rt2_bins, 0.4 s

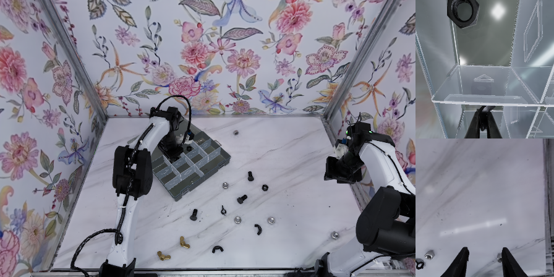R 303 -396 138, 13 0 -99, -26 -97 -3, 41. L 465 194 44, 2 0 -100, -76 -65 -1, 10. Camera -124 40 870, 64 0 -76, -1 -100 -1

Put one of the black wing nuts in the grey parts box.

0 128 128 128 128 128 128 147 128 128 128 128 129 128 176
